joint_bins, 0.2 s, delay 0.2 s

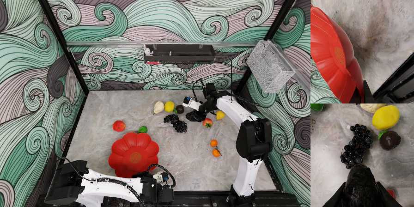R joints 11 115 96 -55 -21 -48, 424 -158 124, 19 41 -89, 89 -45 -2, 51. L joints -89 82 49 -69 -34 -21, 96 128 96, 57 18 -80, -76 -24 -60, 5. Camera -119 59 883, 64 0 -76, 0 -100 0

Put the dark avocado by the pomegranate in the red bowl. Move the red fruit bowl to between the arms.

128 128 128 128 128 128 30 129 121 119 153 128 163 0
